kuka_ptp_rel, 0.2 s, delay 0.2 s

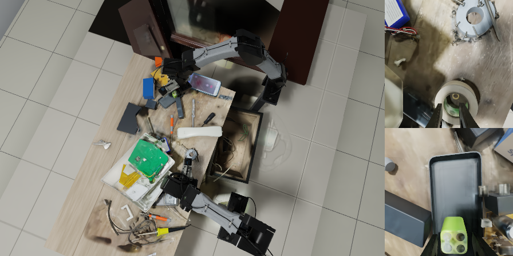R joints 22 128 99 -44 -14 -34, 445 -122 28, 17 32 -93, 85 -53 -3, 39. L joints -9 81 44 -36 14 66, 268 257 50, 23 -29 -93, -96 -25 -16, 22. Camera 215 264 1153, 8 -21 -97, -94 -34 -1

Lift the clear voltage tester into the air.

R: PTP_REL {A1 -0.40, A2 -3.93, A3 -4.59, A4 0.01, A5 -4.03, A6 -11.11}
R: GRIP(39.3)
L: PTP_REL {A1 4.02, A2 0.74, A3 5.23, A4 -9.70, A5 8.85, A6 8.89}
L: GRIP(32.5)
